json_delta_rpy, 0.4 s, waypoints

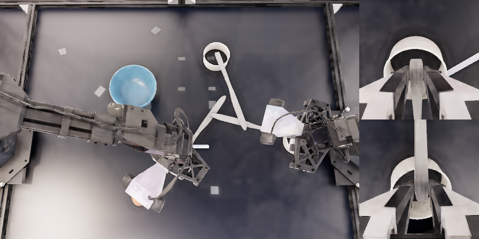R 20 -278 48, 18 2 -98, 95 -26 16, 14. L -44 9 49, -1 0 -100, 59 81 -1, 13. Camera -156 -9 810, 28 1 -96, 0 -100 -1

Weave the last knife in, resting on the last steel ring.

{"right": {"position": {"x": -0.1, "y": -0.1, "z": -0.2}, "rotation": {"roll": -0.1, "pitch": 0.0, "yaw": 0.0}, "grip": 0.00}, "left": {"position": {"x": 12.5, "y": -11.2, "z": -0.6}, "rotation": {"roll": -2.3, "pitch": -4.0, "yaw": -1.4}, "grip": 0.00}}
